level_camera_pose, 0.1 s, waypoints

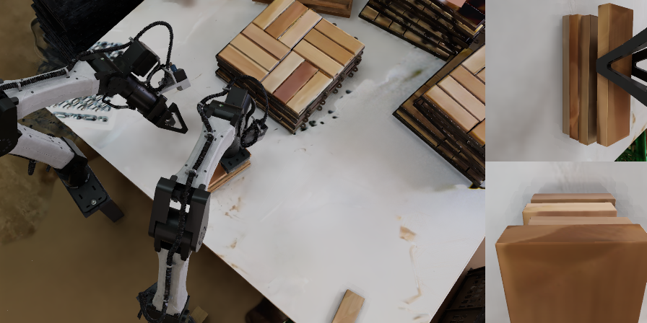R -37 1057 421, -1 100 -1, 60 0 -80, 45. L -165 996 495, 67 67 -32, 43 -70 -56, 93. Camera 1125, 0 93 37, 100 0 0
R491764355499600499560500420045 L459749374567567468543430444093

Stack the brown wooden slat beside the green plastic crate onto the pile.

R491765355500600499561499421032 L459749374566568468544430444094
